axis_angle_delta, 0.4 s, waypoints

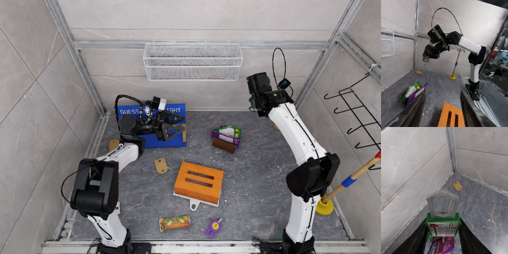R 505 -264 301, 65 -46 -60, -72 -64 -28, 48. L 366 92 329, 4 -99 11, -98 -2 22, 60. Camera -121 65 891, 64 -1 -77, -1 -100 1

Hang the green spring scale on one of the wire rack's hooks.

right position: -3.7 -5.1 1.9; rotation: -0.66 0.28 -0.70 16.1; gripper: 0.5
left position: 0.0 0.0 0.0; rotation: -0.03 -0.85 0.52 0.1; gripper: 6.0
